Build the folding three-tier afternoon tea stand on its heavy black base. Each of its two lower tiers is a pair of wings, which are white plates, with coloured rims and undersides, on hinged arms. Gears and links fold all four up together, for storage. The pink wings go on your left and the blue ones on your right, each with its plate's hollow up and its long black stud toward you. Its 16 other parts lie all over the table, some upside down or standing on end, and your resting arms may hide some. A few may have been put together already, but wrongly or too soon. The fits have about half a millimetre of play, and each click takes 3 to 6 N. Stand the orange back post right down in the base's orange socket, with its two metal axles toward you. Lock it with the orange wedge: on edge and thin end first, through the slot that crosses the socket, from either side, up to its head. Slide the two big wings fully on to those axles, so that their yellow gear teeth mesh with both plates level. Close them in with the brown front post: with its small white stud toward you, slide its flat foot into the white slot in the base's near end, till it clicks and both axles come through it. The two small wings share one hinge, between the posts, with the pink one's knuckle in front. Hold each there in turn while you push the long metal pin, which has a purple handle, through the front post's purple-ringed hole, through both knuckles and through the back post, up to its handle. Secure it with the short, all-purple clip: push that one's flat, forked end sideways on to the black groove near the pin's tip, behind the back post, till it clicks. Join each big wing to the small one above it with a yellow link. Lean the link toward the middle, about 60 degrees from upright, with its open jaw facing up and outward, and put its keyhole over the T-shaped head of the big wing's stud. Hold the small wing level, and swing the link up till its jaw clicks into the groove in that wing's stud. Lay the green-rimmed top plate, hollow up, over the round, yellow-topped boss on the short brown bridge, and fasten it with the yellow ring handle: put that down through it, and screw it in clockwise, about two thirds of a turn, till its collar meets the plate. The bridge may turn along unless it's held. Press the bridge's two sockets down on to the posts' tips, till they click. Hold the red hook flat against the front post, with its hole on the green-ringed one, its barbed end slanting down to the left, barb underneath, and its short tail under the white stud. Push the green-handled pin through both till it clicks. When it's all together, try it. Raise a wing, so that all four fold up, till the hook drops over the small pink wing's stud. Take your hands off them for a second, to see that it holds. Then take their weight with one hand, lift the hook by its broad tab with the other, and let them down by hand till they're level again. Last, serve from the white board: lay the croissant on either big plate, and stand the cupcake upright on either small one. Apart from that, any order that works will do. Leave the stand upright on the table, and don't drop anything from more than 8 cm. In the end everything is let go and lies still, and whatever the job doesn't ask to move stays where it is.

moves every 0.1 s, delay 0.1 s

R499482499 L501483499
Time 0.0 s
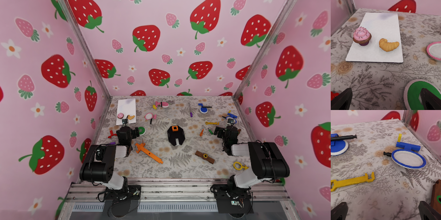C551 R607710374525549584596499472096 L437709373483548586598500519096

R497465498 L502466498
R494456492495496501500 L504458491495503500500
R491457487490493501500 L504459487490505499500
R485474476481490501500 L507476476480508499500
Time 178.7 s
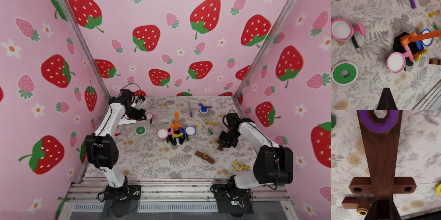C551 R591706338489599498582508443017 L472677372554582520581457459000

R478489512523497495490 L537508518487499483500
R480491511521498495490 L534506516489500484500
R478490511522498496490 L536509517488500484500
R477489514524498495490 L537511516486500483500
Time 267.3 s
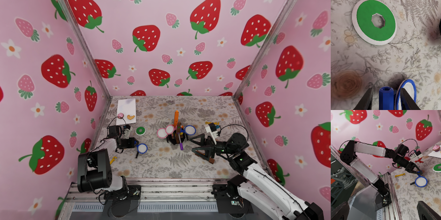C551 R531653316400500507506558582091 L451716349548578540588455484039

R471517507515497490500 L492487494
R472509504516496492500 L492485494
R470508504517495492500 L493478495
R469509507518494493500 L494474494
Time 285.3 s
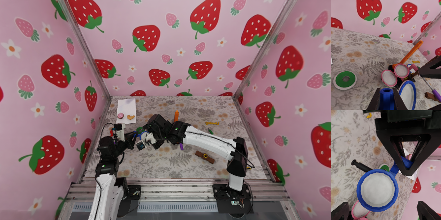C551 R477670337441574533455436562091 L460671343551524582581456462017

R506504496498500497500
R504502497
R503500498
R502499498
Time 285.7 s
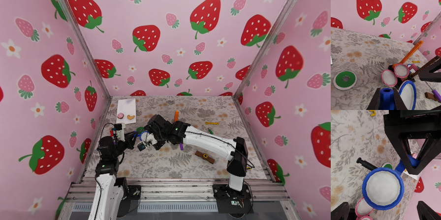C551 R478672337443576532453438563091 L460671343551524582581456462017

R501498499
R500498499
R499497499
R499497499
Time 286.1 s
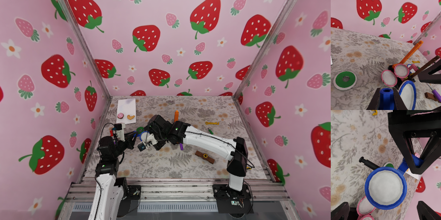C551 R479672336444577532452439563091 L460671343551524582581456462017

R499497500
R499497500
R499497500
R499497500
R499497500 L496515503493501502490
R499497500 L492530505486502504490
R499497500 L493531505486502505490
R500498500 L493537502484504506490
L494538500483505506490
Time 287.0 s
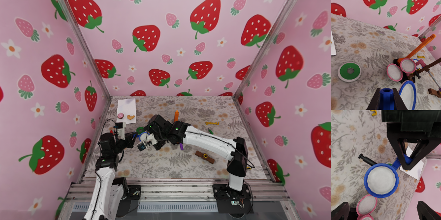C551 R479672336444576532453439563091 L458679346551536578583453468017

L494529500487505505490
L494534500485505505490
L494539499483505506490
L495529499487505505490
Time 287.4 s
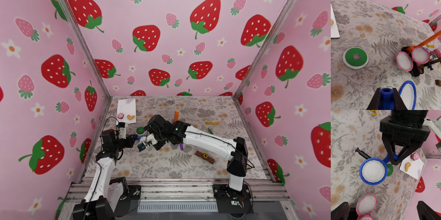C551 R479672336444576532453439563091 L456690347551552568584452474017

L492531499486504505490
L491530499487503506490
L491531499486503506490
L493524497489502504490
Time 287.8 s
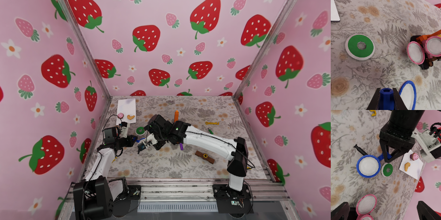C551 R479671336443576532453438563091 L454699349550564558585452479017

L495520496491502504490
L496517496492502503490
L496518496492502503490
L497517495492502502490
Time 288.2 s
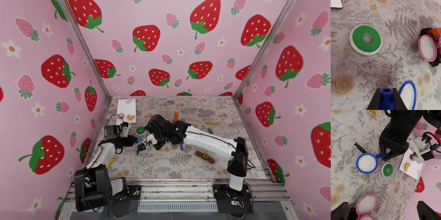C551 R479671336443576532453438563091 L453705350549571551587454482017

L497515495492502502490
L498513495493502502490
L498513495493502502490
L498514494493502501490
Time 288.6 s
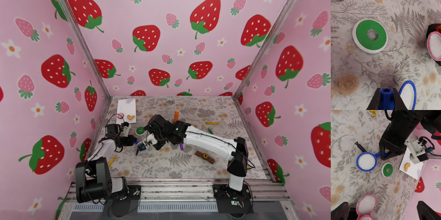C551 R479671336443576532453438563091 L451708350547575546588455484017

L499512493494501501490
L500509492495501500490
L500506492496501500490
L501505492497501500490
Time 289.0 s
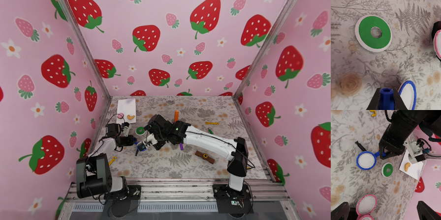C551 R479671336443576532453438563091 L451710351546577544588455485017

L501505493497501499490
L501505493497501499490
L501504493497501499490
L502504494
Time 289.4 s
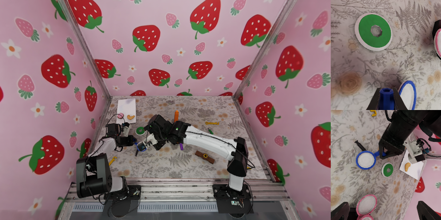C551 R479672336443576532453438563091 L451711350546578543588456485017

L502502496
L502502497
L501501498
L501501498
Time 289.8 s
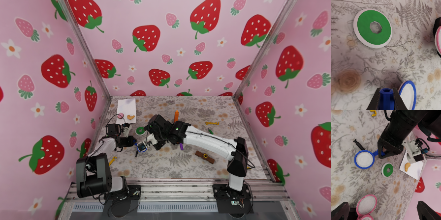C551 R479672336443576532453438563091 L451711349547578541588455485017

L501501498
L501501499
L501501499
L501501499
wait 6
L500504500
L499507501
L499509502
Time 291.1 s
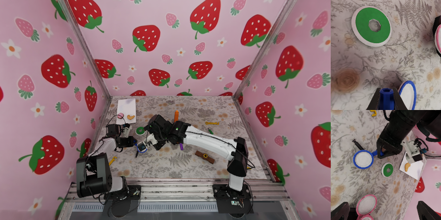C551 R479672336443576532453438563091 L451712348548578540588454485017

L498508504
L498506505
L498506505
L498504505
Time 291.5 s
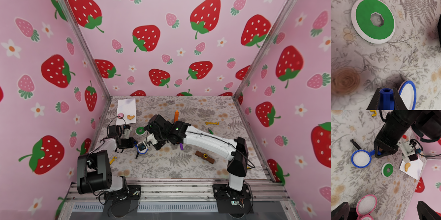C551 R479672336443576532453438563091 L452715348548579539588454486017

L498502504
L498499504
L498499503
L498499503
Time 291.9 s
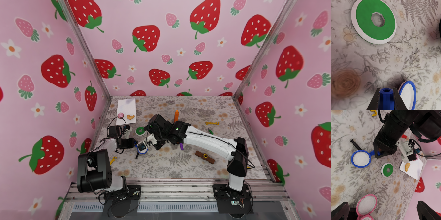C551 R479672336443576532453438563091 L452716348548578540587454485017

L498499503
L499500503
hold
hold
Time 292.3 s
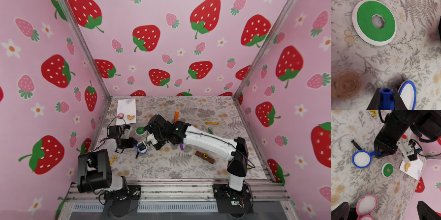C551 R479672336443576532453438563091 L451716349548578541588454485017

hold
hold
hold
L500500499500500500523
L500500499500500500523
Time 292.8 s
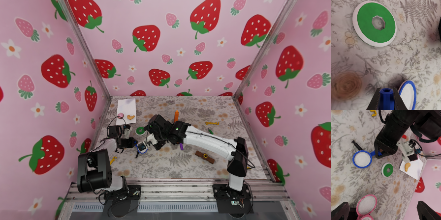C551 R479672336443576532453438563091 L451716349548578541588454484018

L500500499500500500520
hold
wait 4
L495492496
L491485493
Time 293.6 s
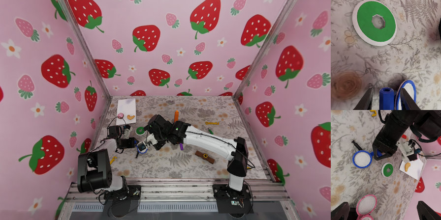C551 R479672336443576532453438563091 L451716349548578541588454485039

L488476490
L490468490501502501500
L496459495502507506500
L502453497503511511500
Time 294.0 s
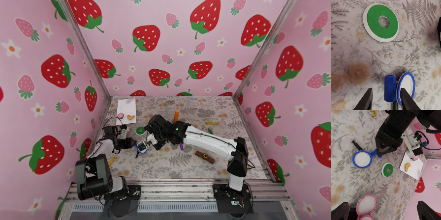C551 R479672336443576532453438563091 L447711346546578542589456485039

L504464497501510510500
L504466496500510513500
L503467495499510516500
L502470497500508515500
